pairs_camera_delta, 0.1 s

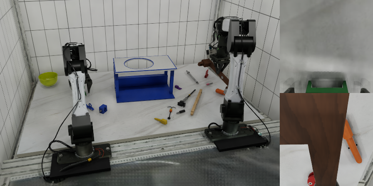R 408 -110 1298, 0 87 49, 94 -17 31, 12. L -317 -6 1375, 1 88 47, 94 -17 29, 70. Camera 685, 0 -87 -49

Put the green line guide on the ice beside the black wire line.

R: position x=+0 y=+0 z=+0 grip=-12 | L: position x=+1 y=-8 z=-10 rotation rx=+0.1 ry=-0.4 rz=-0.2 grip=+1
